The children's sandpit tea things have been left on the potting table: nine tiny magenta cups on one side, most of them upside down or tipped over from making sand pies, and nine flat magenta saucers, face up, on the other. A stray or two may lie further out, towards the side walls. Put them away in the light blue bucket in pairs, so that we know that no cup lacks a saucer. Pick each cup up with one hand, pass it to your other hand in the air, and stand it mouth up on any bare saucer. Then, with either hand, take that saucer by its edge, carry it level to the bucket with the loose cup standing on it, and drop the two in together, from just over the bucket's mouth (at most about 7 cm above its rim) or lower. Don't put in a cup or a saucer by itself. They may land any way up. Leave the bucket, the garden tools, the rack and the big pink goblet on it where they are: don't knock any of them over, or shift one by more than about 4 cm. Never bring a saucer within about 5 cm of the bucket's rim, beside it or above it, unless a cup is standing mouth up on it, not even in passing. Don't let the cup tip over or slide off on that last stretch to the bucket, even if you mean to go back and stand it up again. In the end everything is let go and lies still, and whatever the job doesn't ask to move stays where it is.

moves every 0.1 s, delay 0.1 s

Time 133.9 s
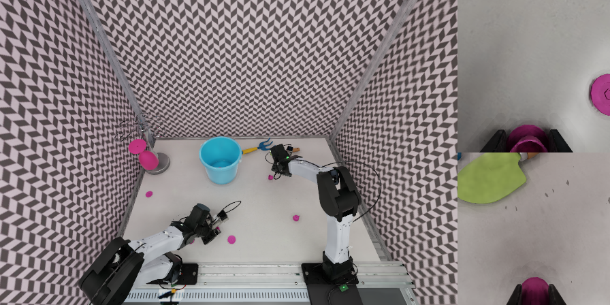C550 R570712396525582551590499456023 L482720321548583528550501413035

L496504496498500502493
L496504496498500502494
L496504496498500502494
L498498499498500502504
L500493501
L500492501
L502488504
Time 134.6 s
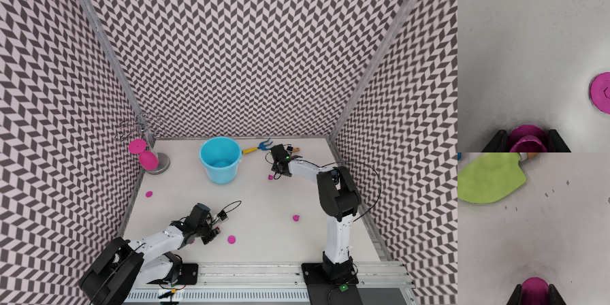C550 R570712396525582551590499456023 L481720320547584527549500413034

L504485506
L506482508
L508480511503500498500
L510479514504500496500
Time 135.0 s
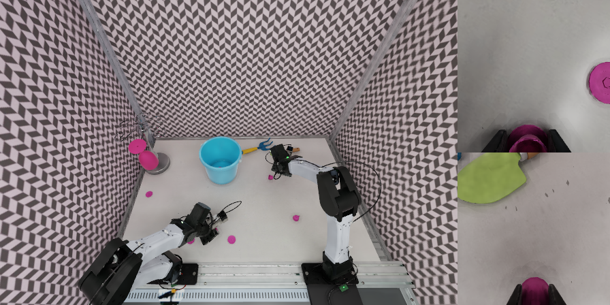C550 R570712396525582551590499456023 L479720319543588523550498413034

L513476516505500495500
L514474518506500494500
L515474519507500493500
L516474521509500493500
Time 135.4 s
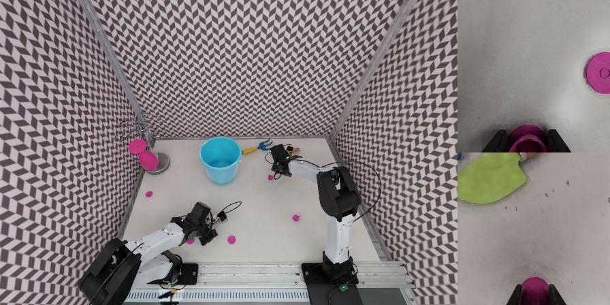C550 R570712396525582551590499456023 L478720317540590519550496413034

L517475522509500492500
L518474523510500492500
L518474523510500491500
L519474523510500491500
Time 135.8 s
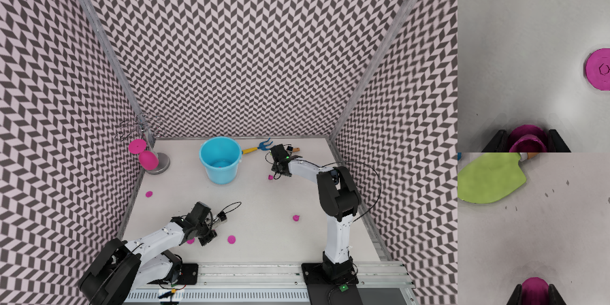C550 R570712396525582551590499456023 L478720318540590519550497413034

L517477521509500492500
L513484514507500494500
L507492507503500496500
L504497501
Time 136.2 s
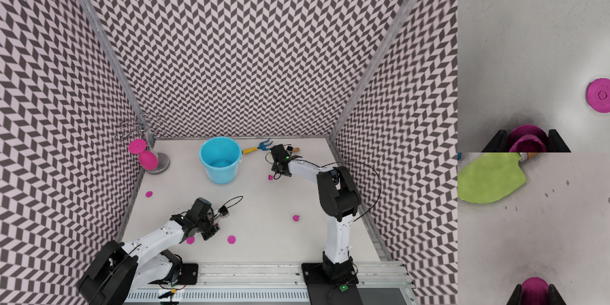C550 R570712396525582551590499456023 L482714323545585527550501413034

L502499500
L502500499
hold
hold
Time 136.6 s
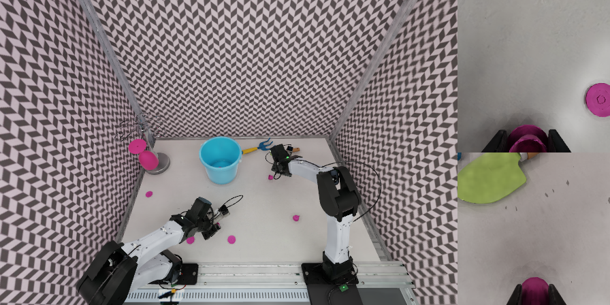C550 R570712396525582551590499456023 L483714323546585527550500414034

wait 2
R498499499499500502500 L499498502
R497499498498500503500 L499494505
R491497493495499506500 L500485512
R485497486491499508500 L499479519
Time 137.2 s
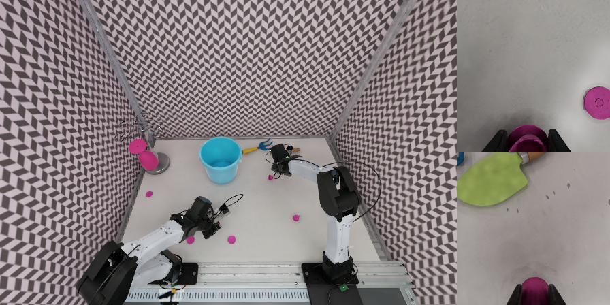C550 R569711397525582551590500456023 L483711325547584528551500414034

R481498481488499511500 L498475523
R480499478487499512500 L497474522498502503500
R480502476486499511500 L496478517497503503500
R479504474486499511500 L495478516496503503500
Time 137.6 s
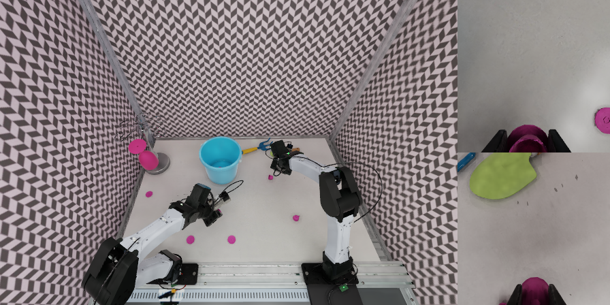C550 R565707395517587546590505456023 L485700336548582531552502415034

R478504474485499512500 L494478516496503503500
R479504474485499512500 L495477516496503503500
R479502474485499512500 L496476516496503503500
R478502474485499512500 L496476516495503503500
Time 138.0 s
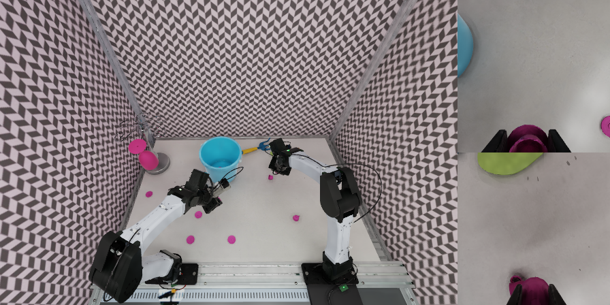C550 R560706391508592538589510456023 L485690345548582531552502415034

R478503473485499511500 L495477515495503503500
R478503473485499511500 L495477516495503503500
R478503472484499512500 L496478516495503503500
R479504472484499511500 L496479516495502503500
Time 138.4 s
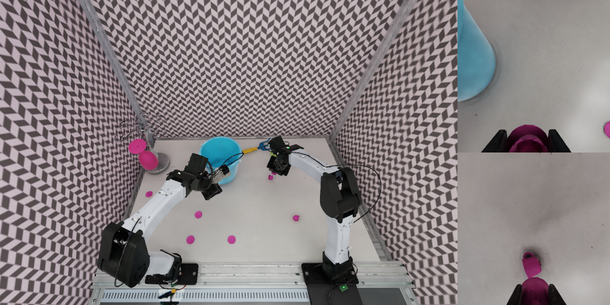C550 R555704387498595530588515456023 L485679354548582531552502414034

R478504472483499511500 L496481519495502503500
R478505472483499511500 L496482521495502503500
R478506472483499511500 L496484522495502503500
R479509471482499511500 L496489525495502503500
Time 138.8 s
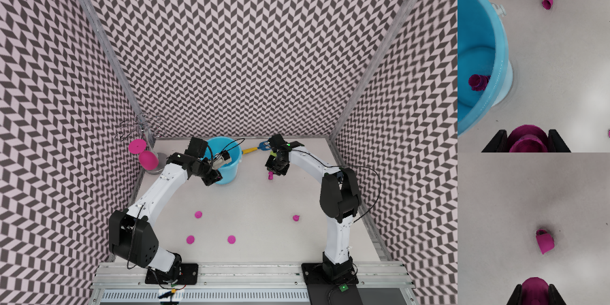C550 R550700384488597522587521455023 L486669364547582531552503414034

R479510470481499511500 L496492527494502502500
R479511471481499511500 L496495528494502502500
R478512470481499511500 L497501530494502502500
R477514469480499511500 L498506530495503502500
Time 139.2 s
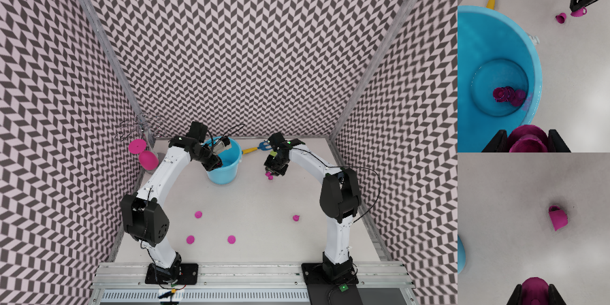C550 R545698380478597515585526454023 L486664377547583531552502415034

R478515470480498510500 L498509528495503502500
R476513469479498511500 L497513527495503502500
R474512467477498512500 L497514527495502502500
R472511465475499514500 L497514520495502502500
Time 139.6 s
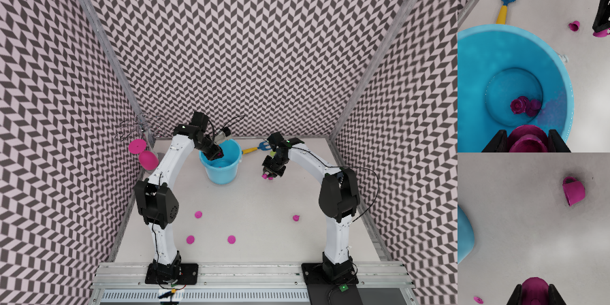C550 R540696375468595505583530453023 L487664389547583530551502414034

R471510463475499515500 L497514513495502502500
R470509463474499515500 L497513502495502502518
R470508463474498515500 L497510497496502501518
R469507463474498515500 L496509495496502501512
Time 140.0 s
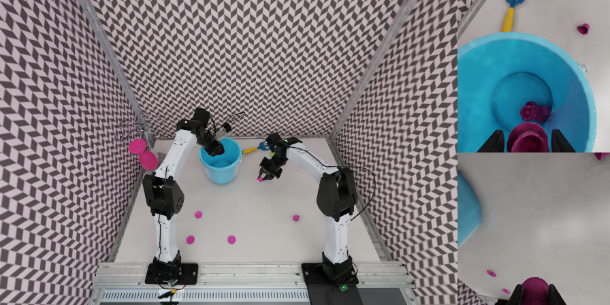C550 R532694369455589492579535449023 L487666393546584529551502414051

R470507463474498515500 L496509496496502501500
R470505463474499515500 L496508492498503501500
R470504464474499516500 L496507488501504500500
R470503465473499516500 L496505477507507499500
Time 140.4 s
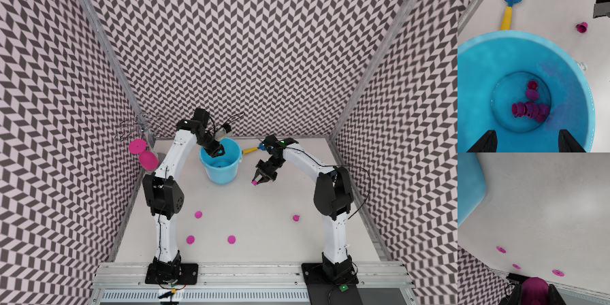C550 R524692363444580480575539446023 L487668392546584527550500413051

R471503465473499516500 L496495468515509498500
R471504464472498515500 L497482465524512496500
R471502464472498515500 L500476469529514494500
R472502464472499515500 L503482472531515494500
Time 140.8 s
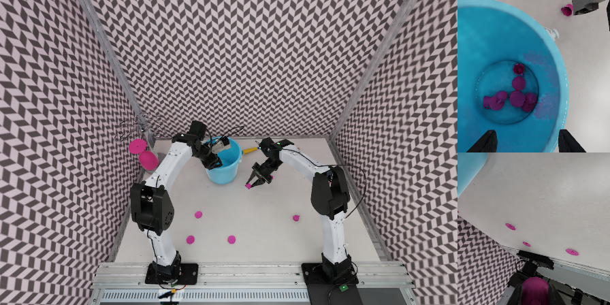C550 R518690358434569470571542443023 L484671379549582529543506410051

R473501465472499515500 L503491472530515495500
R474501466472499515500 L503498471529515496500
R473502468472499516500 L504498471529516495500
R473502468472499516500 L504497471530516495500
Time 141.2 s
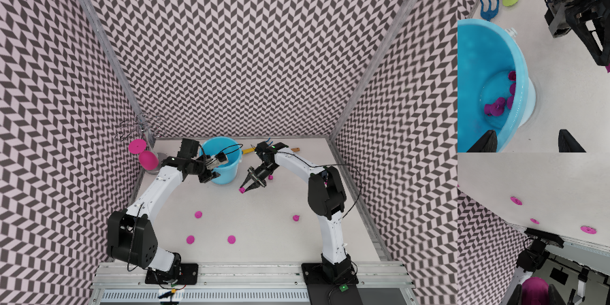C550 R509686350426552458565544438023 L483672365559570541530529409051

R473502469471500515500 L504498470530516495500
R475501472473500514500 L504500470530515495500
R477500476474500514500 L504502470530515495500
R483502481478500511500 L505503470530515495500
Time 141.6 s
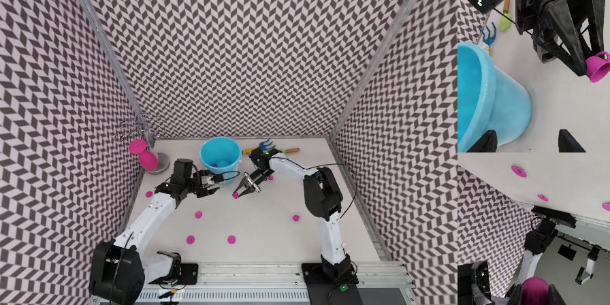C550 R502685344421535451561542433022 L484675353568556547519549415051

R488503485480500509500 L505503469530515496500
R493505489483500505500 L508502471529515496500
R496506491485500503500 L510501475528513496500
R498508491486500502500 L510499483523511496500
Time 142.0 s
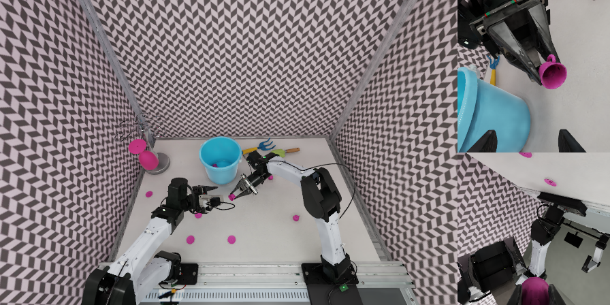C550 R499683342419527449558542430022 L484680342577541549511567427051

R499509491486499501500 L512499487520509497500
R499509490486499501500 L514497489518509497500
R499509490487499501500 L513498489516508497500
R499508492489499501500 L511498491514506497500
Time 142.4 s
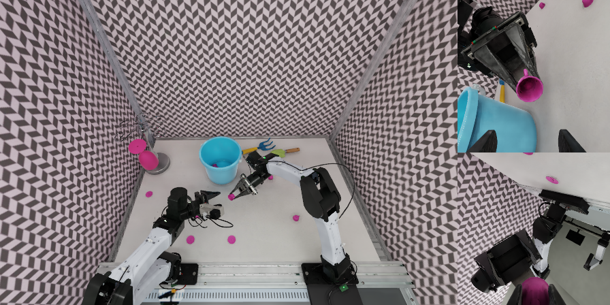C550 R499684342418524448557540429022 L488682338582532548507577437051

R500505493492499500500 L509498492513505498500
R501502496495500500500 L507498494509504499500
R501500498 L506500496508503499500
L507502496507503499500
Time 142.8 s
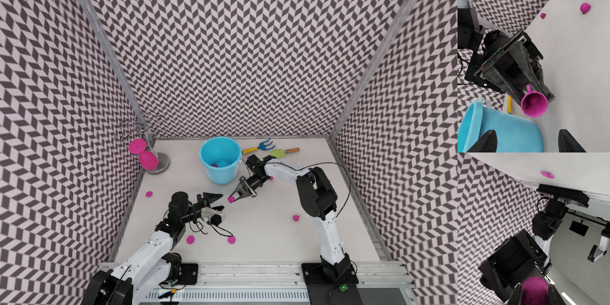C550 R499686340418520446558534426022 L490680337584526547506583444051

L509505494507503499500
L508504495507503499500
L504501497506501499500
L501500500504500500500
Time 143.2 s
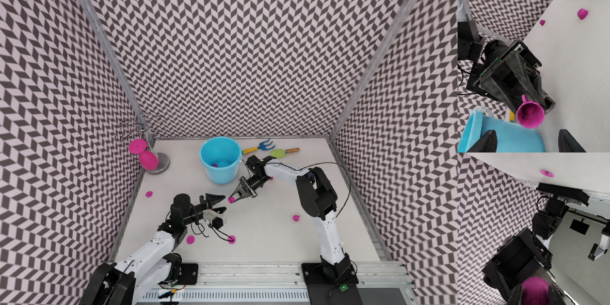C550 R499686340418520446558534426022 L492682336586523545505585447051

L500500499503499500500
L500502499
L500502499
L499503499
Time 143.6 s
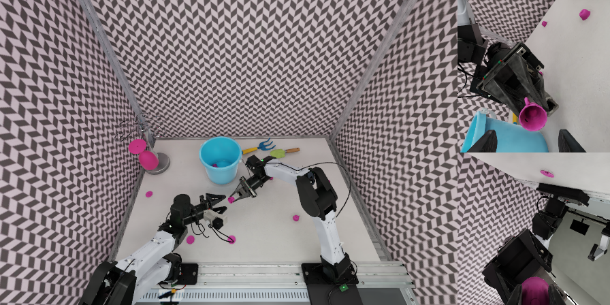C550 R498686340418520446558534426022 L492681335587521545505586449051

L499502500
hold
hold
hold
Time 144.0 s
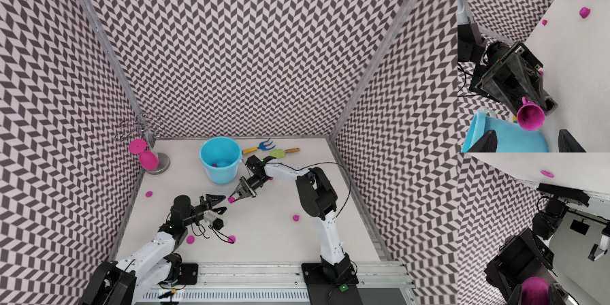C550 R498686340418520446558534426022 L492682336586521546506586449051

hold
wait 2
L503502501
L507503503
L510505505
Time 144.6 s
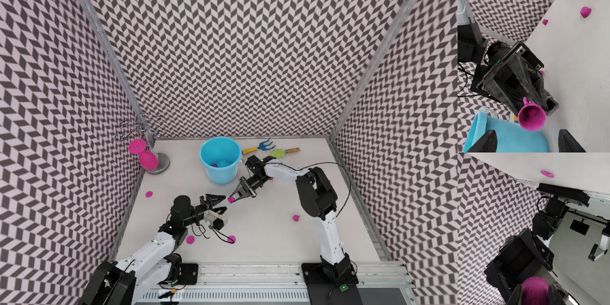C550 R498686340418520446558534426022 L493682335586521546505586450051

L509504506
L507500507
L507497508
L508497509499499498500
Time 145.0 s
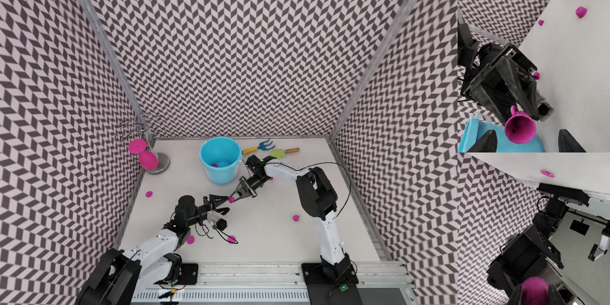C550 R498685340418520446558535426022 L496685336586523545504586449051

L507497508
L506494508
L505491508
L504491508
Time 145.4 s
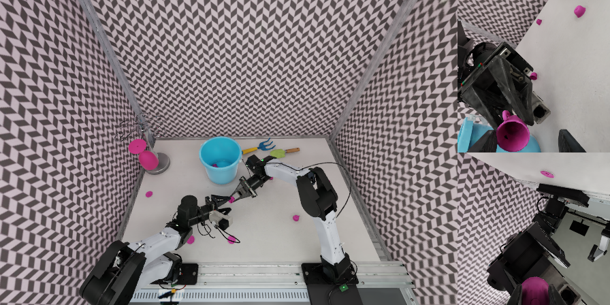C550 R499686340418520446558535426022 L497686336586524545503585448051

L503491508
L503491507500499498494
L503492506500499498494
L503493506500499498487
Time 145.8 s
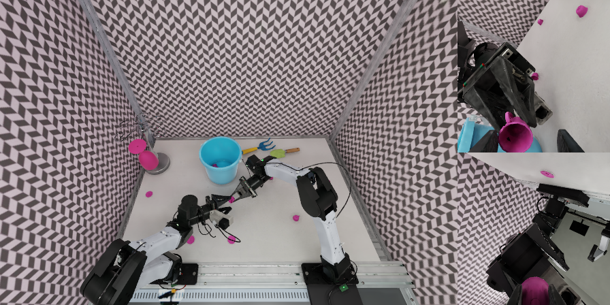C550 R499686340418520446558535426022 L497686337586523545504586449048

L503493505500499498487
L502494504500500499490
L501497502
hold
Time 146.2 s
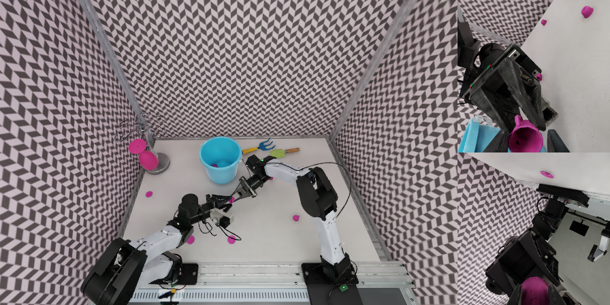C550 R499686340418521446558535426022 L498683338586521546505586450032

hold
L499503499
L499503499499500500494
L500502499499500500494
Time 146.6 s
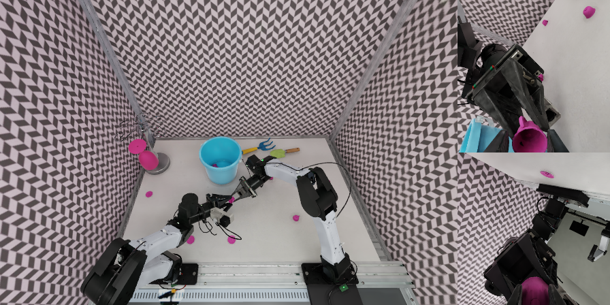C550 R499686340418521446558535426022 L498683338586522546505586449031

L500501499499500500489
L500500500500500500491
L499500500500500500493
L500500499500500500494
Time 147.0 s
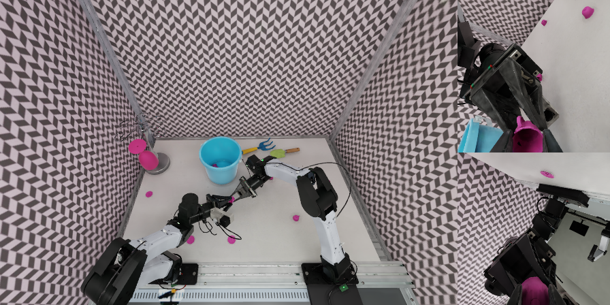C550 R499686340418521446558535426022 L498684338586522546505586449025

L500500499500500500494
L500500499500500500504
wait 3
R500499500499500500515
R500499500499500500515
R500499500500500500510
hold
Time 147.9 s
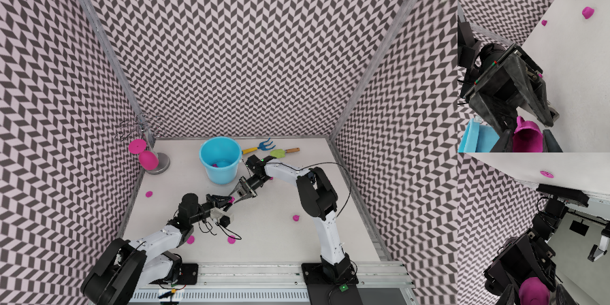C550 R499686340418521446558535426036 L498684338586522546505586449025

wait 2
R502499502 L499501499
R505498503 L497502499
R509497507 L495502497
R513497510 L494504495
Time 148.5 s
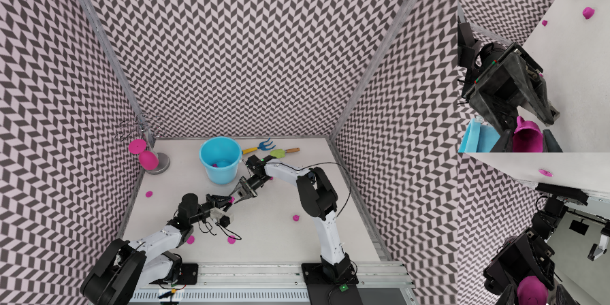C550 R499684339419521445558535427036 L498683338586522546506586449025

R519503513503499501500 L486506493497500502500
R523514513505498500500 L479508493494500503500
R527525509510495499500 L473513493488499507500
R530530506517493498500 L471521492481499510500
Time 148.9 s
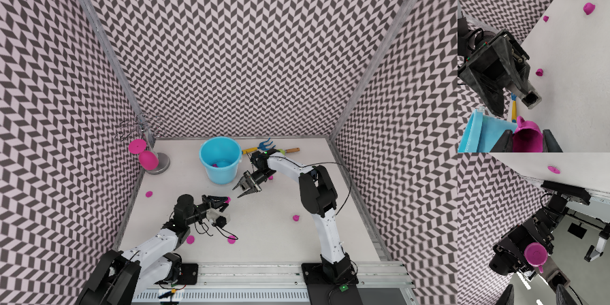C550 R505681345418521447556543430036 L492683338584524549507584447025

R531530506522491499500 L471526493477499512500
R531530507525490499500 L471525494475499513500
R531530508526489499508 L472526492474500513500
R531530508526488499508 L472526490473501512500
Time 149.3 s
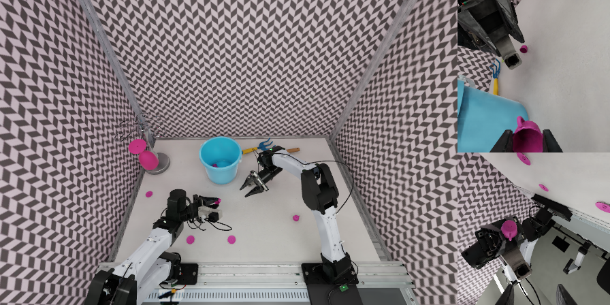C550 R513686347420532449559559445039 L481689339576544548502572431025

R532529509527487499505 L471527489473501511500
R533528510527486499500 L470526488474500511500
R535526511526486500500 L471523487475501510500
R535524512526485500500 L470521487475501510500
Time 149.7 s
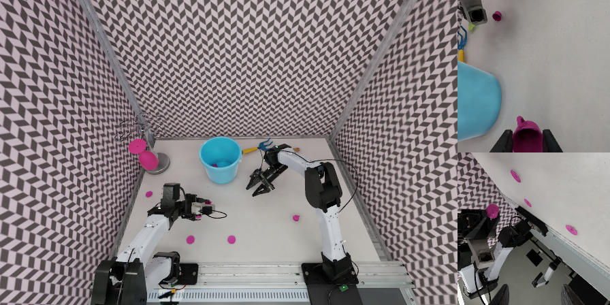C550 R522691351425544451562572468044 L471696340568563537499552414025

R536523513526485500500 L469520488475500511500
R536522514527484500500 L468520488475499512500
R536521516527483500500 L470520487475499512500
R536520517527483500500 L471520487475499512500
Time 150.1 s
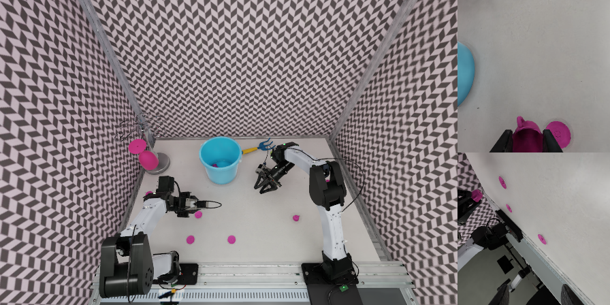C550 R530695355428553455563578491044 L462700340560576526498534406025

R536519519527483500500 L474519488475498512500
R536520519526482499500 L477517488475498513500
R535519520526482499500 L483513488479498511500
R534519522526482500500 L488510488482498509500
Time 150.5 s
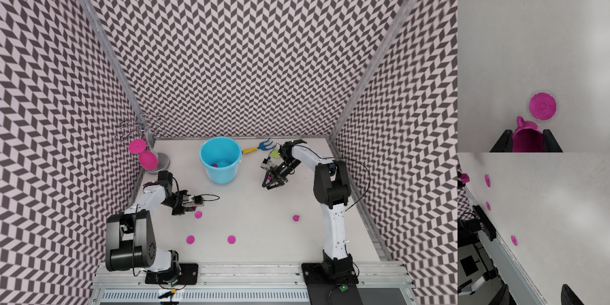C550 R541698362433564462560577524044 L454706340547588509498511401025

R534521521525481500500 L494506488487499505500
R533521522525481499500 L498503489490499503500
R531522523525481499500 L500501490493500501500
R529524523524481499500 L501500492494500500500
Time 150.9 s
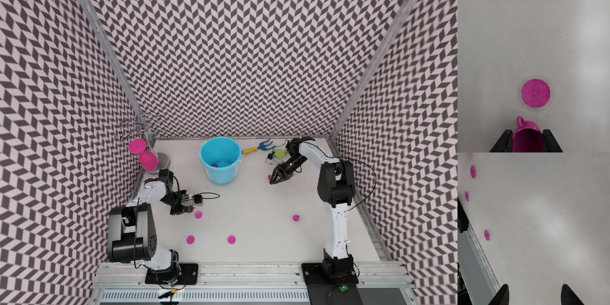C550 R550699368437572470553568551044 L451708339542590504501504400025

R527524523524481499500 L502500493495501499500
R525525523524482498500 L502500493495501499500
R523526523524482498500 L502500494496501499500
R520525523524482497500 L502500495497501499500
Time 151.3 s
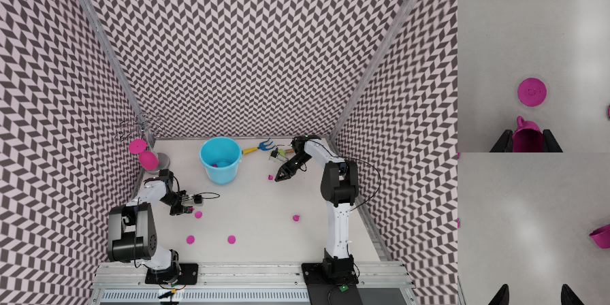C550 R556701374440577478543555571044 L451708338542591502501502400025

R518524521523482497500 L502500497
R516524520523482496500
R513522519523482496500
R511520518522484496500
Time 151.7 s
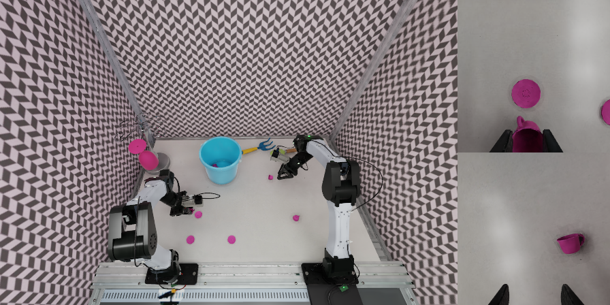C550 R559705380443581487531536588044 L452708337543590500500499400025

R509515516518487496500
R508511515517489496500
R506507515516490496500
R505507513516490496500
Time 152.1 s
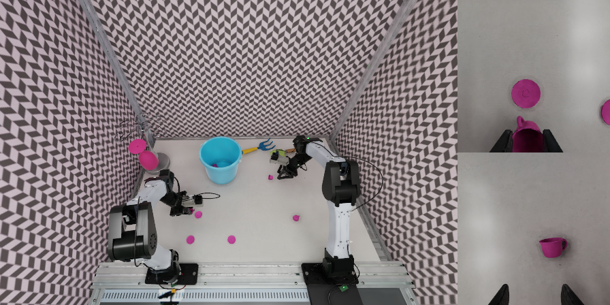C550 R561709384445583494518519597044 L452708337543590499500499400025

R504505512514492496500
R503504511513492496500
R502503511513492496500
R503503509510494497500
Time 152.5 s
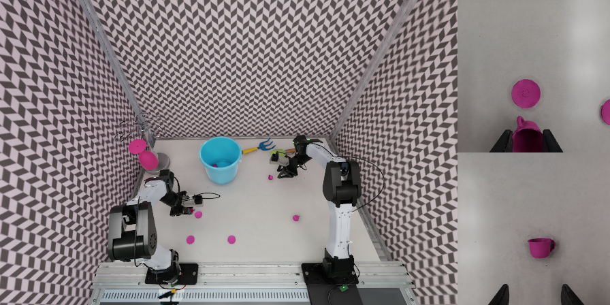C550 R561710387446584500511507599044 L452708337543590499500499400025

R503503506507496497500
R502503504504498497500
R502503502503499497500
R503503501502499497500
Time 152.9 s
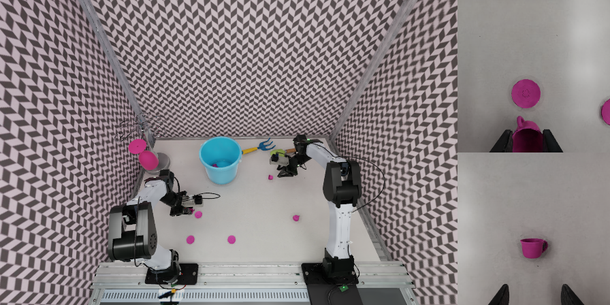C550 R561710388447585502509503600044 L452708337543590499500499400025

R503503501502499497500
R502502501
hold
hold
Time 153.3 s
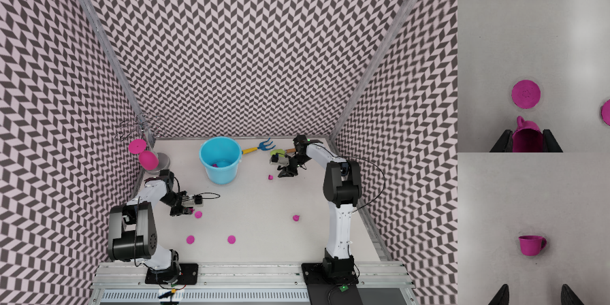C550 R562710388449586503508501600044 L452708337543590500500499400025

hold
hold
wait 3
R496504499 L509503501
R492509497 L518507502
